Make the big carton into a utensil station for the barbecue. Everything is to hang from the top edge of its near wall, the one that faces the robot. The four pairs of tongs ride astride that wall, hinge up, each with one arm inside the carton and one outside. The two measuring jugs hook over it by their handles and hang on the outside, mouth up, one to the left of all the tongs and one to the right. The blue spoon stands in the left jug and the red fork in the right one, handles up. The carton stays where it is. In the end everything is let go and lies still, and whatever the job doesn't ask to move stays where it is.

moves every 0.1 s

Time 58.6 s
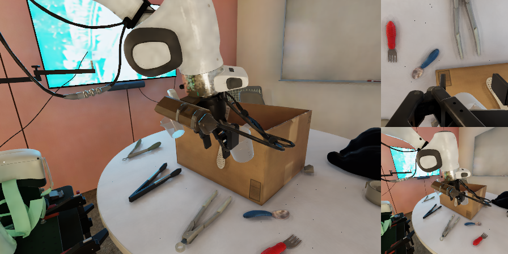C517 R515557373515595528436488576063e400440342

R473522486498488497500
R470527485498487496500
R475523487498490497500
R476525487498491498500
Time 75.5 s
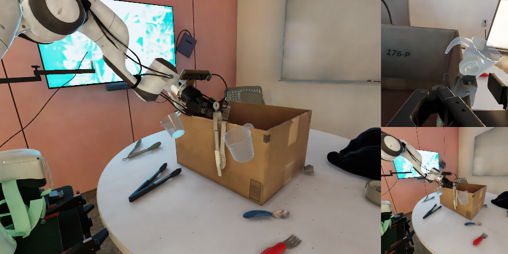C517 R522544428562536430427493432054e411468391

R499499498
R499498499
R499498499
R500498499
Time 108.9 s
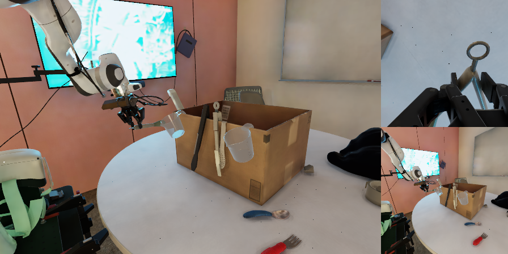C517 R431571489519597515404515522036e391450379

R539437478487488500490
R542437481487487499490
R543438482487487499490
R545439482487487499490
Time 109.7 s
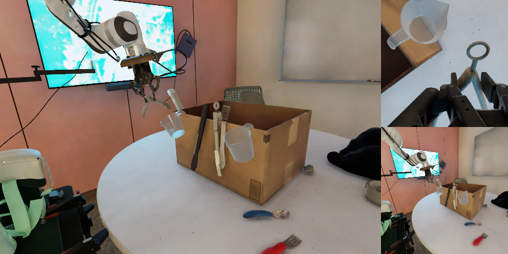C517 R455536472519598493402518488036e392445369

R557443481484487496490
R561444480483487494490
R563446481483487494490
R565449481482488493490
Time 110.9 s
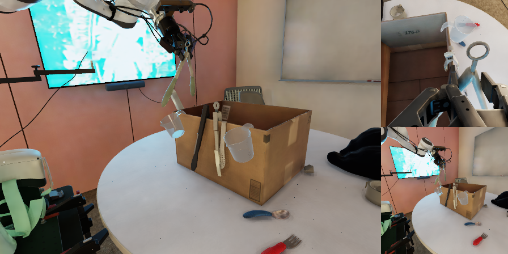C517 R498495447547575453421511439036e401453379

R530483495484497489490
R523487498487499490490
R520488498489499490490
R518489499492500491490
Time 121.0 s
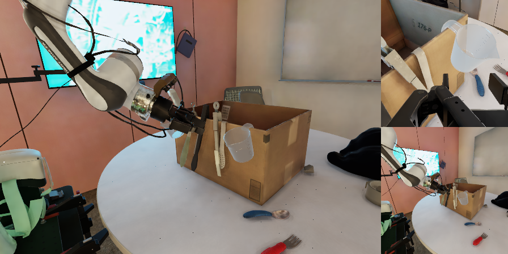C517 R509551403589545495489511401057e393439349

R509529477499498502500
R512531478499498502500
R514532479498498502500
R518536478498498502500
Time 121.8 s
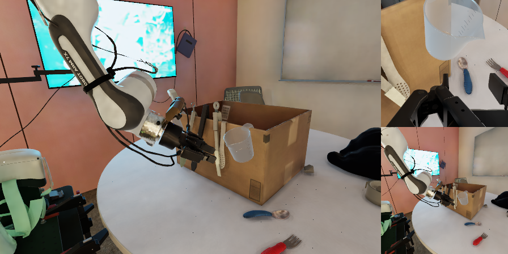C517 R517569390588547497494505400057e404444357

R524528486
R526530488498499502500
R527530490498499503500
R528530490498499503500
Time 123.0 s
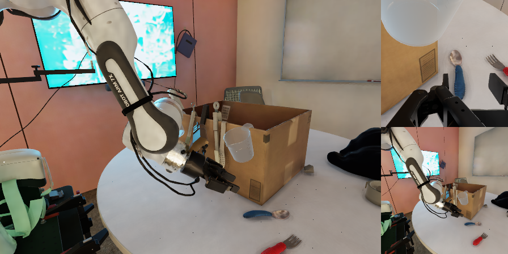C517 R531589383587550498498500400057e421457366

R510508499
R509508499
R507506499
R506503500
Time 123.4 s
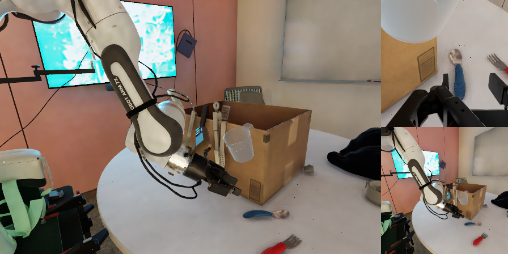C517 R532591383586551498498500400057e423459367

R505501500
R504500500
R504499500
R503499499
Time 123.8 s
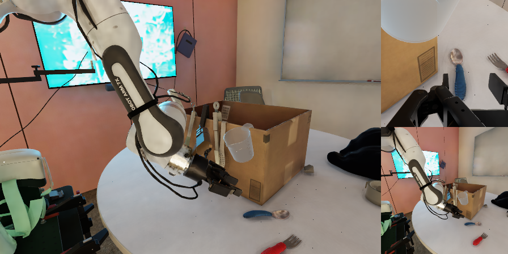C517 R533591383586551498498500400057e423459367

R503499499
R502500499
hold
hold
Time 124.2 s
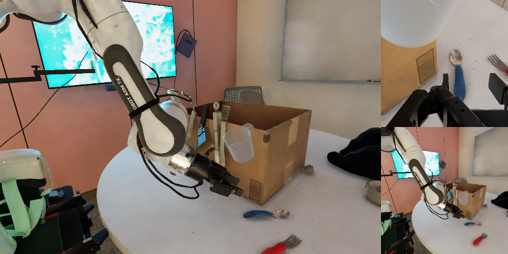C517 R533591383586551498498500400057e424460367

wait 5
R506513500499501500500
R512527500499502500500
R514533500
R516539499
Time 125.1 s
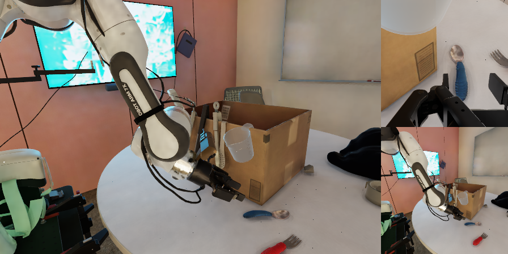C517 R535595383585552498498500400057e426463368

R517537499
R516533499500502499500
R515527500
R512517500
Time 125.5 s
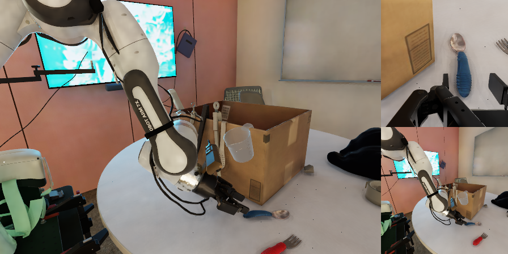C517 R538607382585553497496500400057e433471371

R511512501
R509509500
R508508500
R508508500
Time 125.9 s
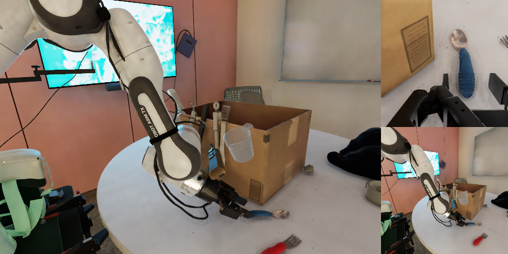C517 R540611383585553497496500400057e435475372

R507508499
R507508499
R507508499
R506505500
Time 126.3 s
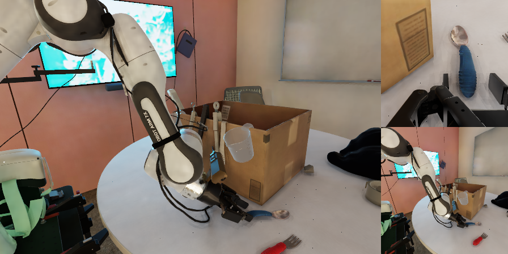C517 R541614382585553496496500400057e436477372

R505502500
R504499500
R503498500
R503497500
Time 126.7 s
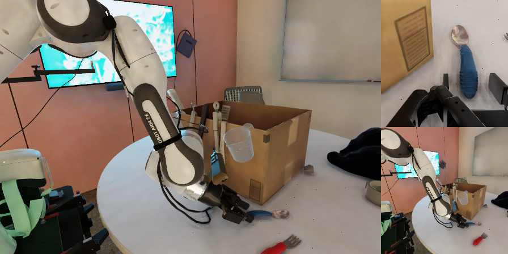C517 R542614383585553496496500400057e437478372

R502498500
hold
hold
hold
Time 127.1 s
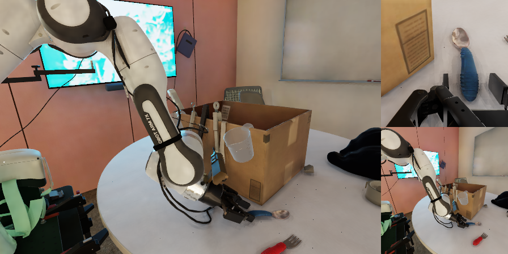C517 R542614383586552496496500400057e437478372

R499500499500501500460
R499500499500501500460
R499500499500501500460
R499500499500501500460
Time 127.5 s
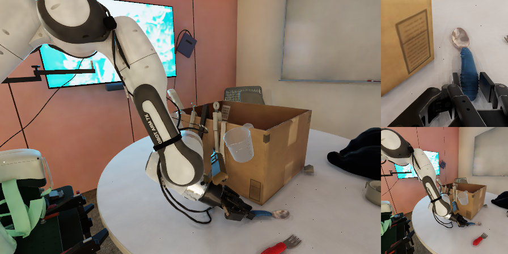C517 R542614383586552496496500400033e437478372

R499500499500501500467
R499500499500501500475
R499500499500501500475
R499500499499501500475
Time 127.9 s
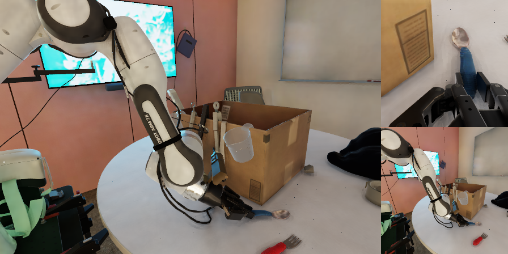C517 R542614383586552496495500400025e437478372

hold
hold
hold
hold
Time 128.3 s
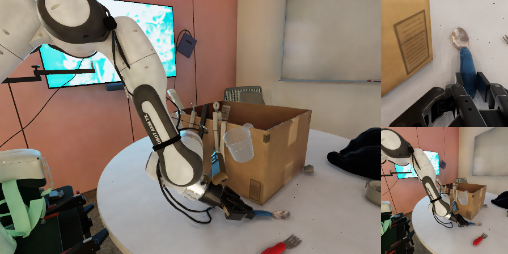C517 R542614382586552495494500400025e437478372

R499487500501501499490
R498474500503503498490
R491466501508509496490
R483460503512514494490
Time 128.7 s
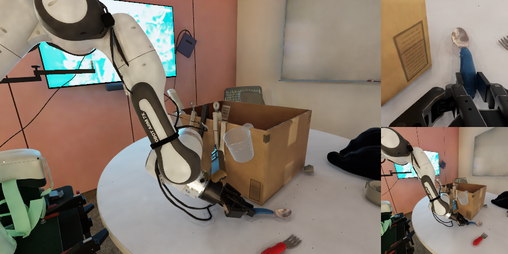C517 R543610382586550492489503401025e435476372

R470456507514519495490
R459455510516521497490
R453453513516522499490
R450450514516522501490
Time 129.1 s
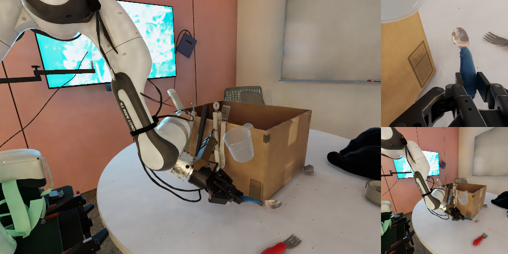C517 R535602385585549482470516406025e429468372

R450448515515522503490
R451447516515522504490
R453446517515521504490
R455447519516520505490
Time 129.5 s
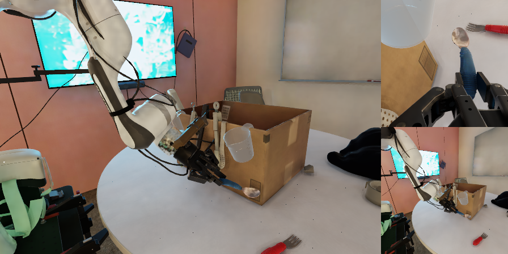C517 R520588392575558469445529422025e417456369

R458448521516520505490
R461448522517520505490
R464448524517519505490
R467449526517519505490
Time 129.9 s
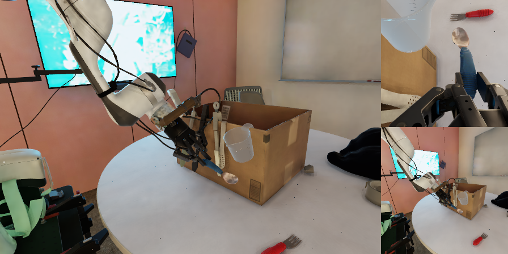C517 R508576400563569464427537442025e407448364

R469450528518519504490
R472450529518519504490
R475450531519518503490
R479450533519518502490
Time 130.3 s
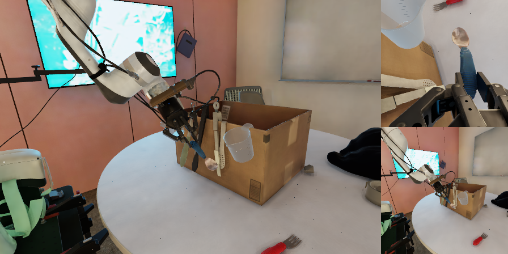C517 R500565408553578466416540463025e400444359

R482450535519518501490
R483450537519519501490
R485451538520519501490
R486451539520520500490
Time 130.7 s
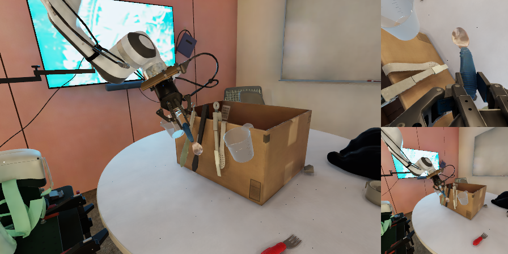C517 R492551420542587474409541490025e394441356

R487452539520521499490
R488453539520522499490
R488454540520522499490
R489455540520522498490
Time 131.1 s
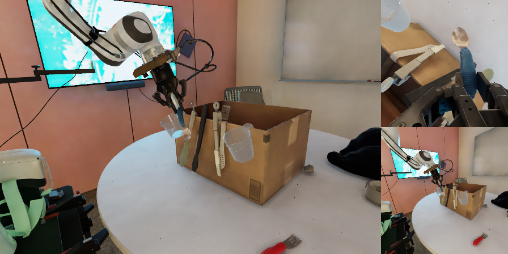C517 R487540432537592484410539517025e391440354

R489456539520522498490
R489457538520522498490
R489458537520523498490
R489459535519523498490
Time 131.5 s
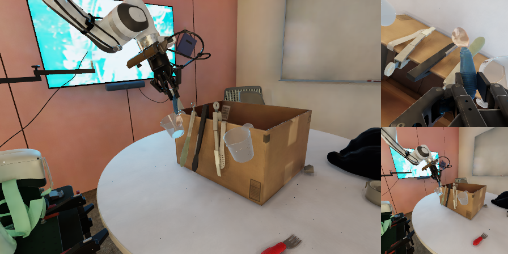C517 R483530443535594495416534543025e389439353

R490462534519523498490
R490465532519524499490
R492471528517522499490
R494476523515519499490
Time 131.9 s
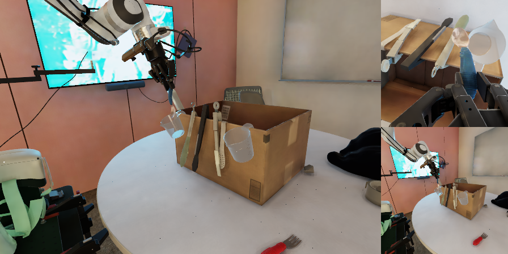C517 R479523451534594502426525563025e387439353

R497480519513516499490
R500483515511513499490
R501486514511513499490
R501487513511513499490
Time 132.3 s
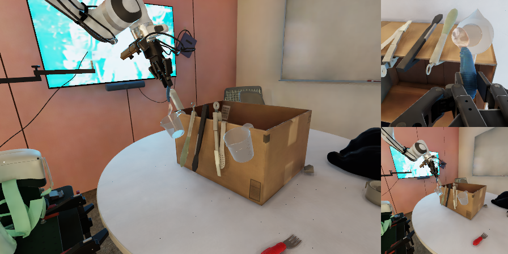C517 R477520455534594507437518575025e387439353

R500488514512514500490
R500488512510511499490
R501491510511512500490
R502494509512514501490
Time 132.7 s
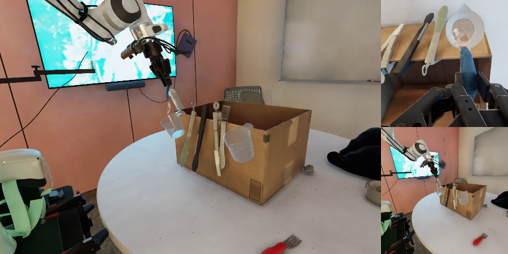C517 R476520458533594510445510583025e387439353

R502495507510511500490
R503495504507507499490
R504494502505504499490
R504494501504503499490
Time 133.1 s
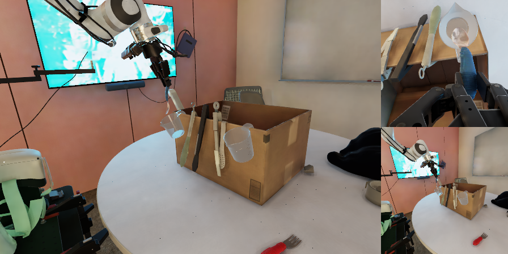C517 R475520459533594512450506587025e387439353

R505493501504503498490
R505493501503502498490
R504494500503502498490
R503495498
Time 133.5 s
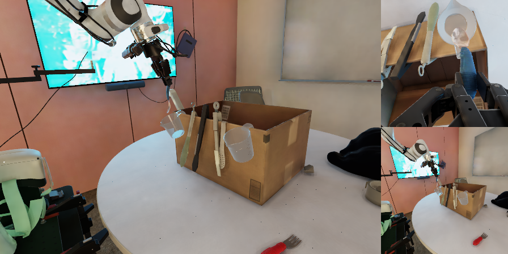C517 R476519460534593514452504588025e387439353

R501497498
R500498498
hold
hold
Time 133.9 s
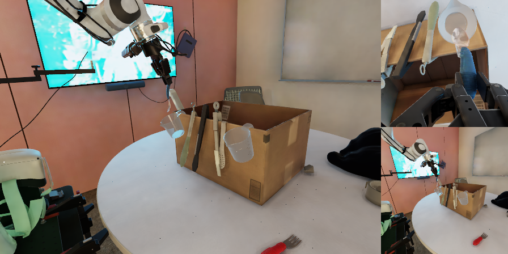C517 R476518459534593515453503588025e386438352

hold
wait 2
R503514501499499501490
R505527500
R507541501498499502490
